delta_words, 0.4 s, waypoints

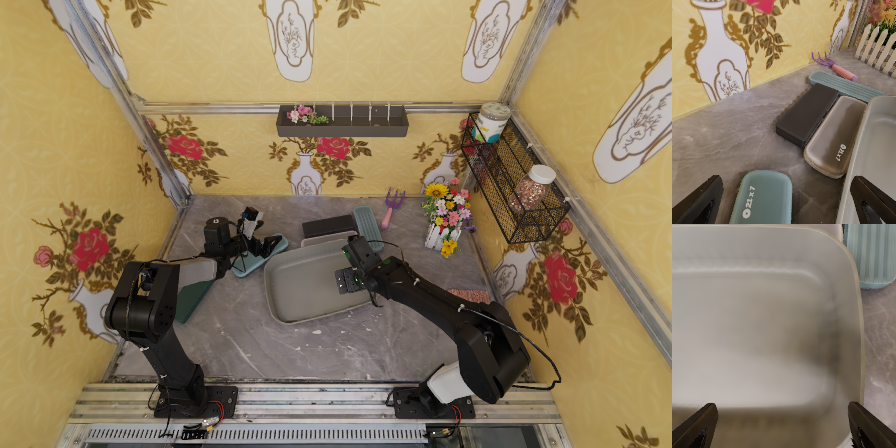R 58 769 438, -16 86 49, 96 2 28, 90. L -222 752 600, 64 31 70, 74 -2 -67, 90. Camera 885, 0 77 64, 100 0 0

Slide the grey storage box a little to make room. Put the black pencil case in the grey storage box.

R left 80 down 42 near 42 tipnear 19 tipright 7 L right 100 down 21 away 75 tipnear 8 cw 29 tipleft 12
